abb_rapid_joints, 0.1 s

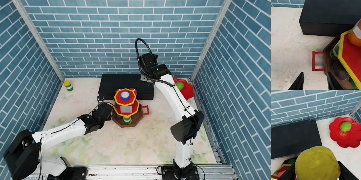R joints 27 110 125 -66 27 31, 457 -162 324, 70 -16 -70, -23 -97 -1, 67. L joints -43 81 49 -17 -35 -35, 326 131 149, 77 5 -63, 8 -100 2, 40. Camera -120 -52 890, 64 -2 -77, -1 -100 1
T_ROB_R: MoveAbsJ [27.0,109.8,125.1,-66.5,27.0,30.8], vmax, fine, tool0;
T_ROB_R: g_MoveTo 67.0;
T_ROB_L: MoveAbsJ [-43.2,81.4,49.2,-17.3,-34.7,-35.3], vmax, fine, tool0;
T_ROB_L: g_MoveTo 40.0;

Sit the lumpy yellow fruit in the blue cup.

T_ROB_R: MoveAbsJ [38.3,113.7,132.3,-75.9,34.7,41.1], vmax, fine, tool0;
T_ROB_R: g_MoveTo 46.8;
T_ROB_L: MoveAbsJ [-41.0,87.2,42.5,-1.8,-32.5,-32.5], vmax, fine, tool0;
T_ROB_L: g_MoveTo 39.9;
